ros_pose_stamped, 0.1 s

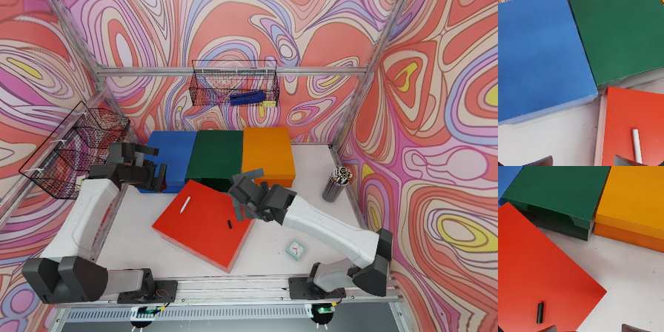R 210 -72 219, 62 17 -77, 29 -96 2, 73. L 319 291 220, 59 -18 -78, -29 -96 0, 73. Camera -123 -52 866, 64 -2 -77, -2 -100 0
right_pose: {position: {x: 0.2099, y: -0.0722, z: 0.2188}, orientation: {x: -0.929, y: -0.143, z: -0.338, w: 0.040}}
right_gripper: {position: 0.0734}
left_pose: {position: {x: 0.3194, y: 0.2915, z: 0.2202}, orientation: {x: 0.934, y: -0.138, z: 0.325, w: 0.049}}
left_gripper: {position: 0.0729}

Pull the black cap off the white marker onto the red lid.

right_pose: {position: {x: 0.2108, y: -0.0695, z: 0.2227}, orientation: {x: -0.928, y: -0.142, z: -0.342, w: 0.047}}
right_gripper: {position: 0.0740}
left_pose: {position: {x: 0.3203, y: 0.2901, z: 0.2234}, orientation: {x: 0.933, y: -0.140, z: 0.327, w: 0.051}}
left_gripper: {position: 0.0738}
